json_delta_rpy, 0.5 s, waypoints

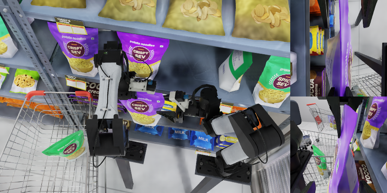R 158 74 143, -2 99 -11, 100 3 7, 58. L 164 173 176, 7 -38 -92, -100 -3 -6, 14. Camera -294 43 1095, 45 9 -89, 20 -98 0

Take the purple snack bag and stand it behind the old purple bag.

{"right": {"position": {"x": 1.1, "y": 30.5, "z": -0.5}, "rotation": {"roll": 0.1, "pitch": -0.6, "yaw": 0.9}, "grip": 0.47}, "left": {"position": {"x": -0.3, "y": 1.3, "z": -0.6}, "rotation": {"roll": 0.5, "pitch": 0.1, "yaw": 0.0}, "grip": 0.00}}
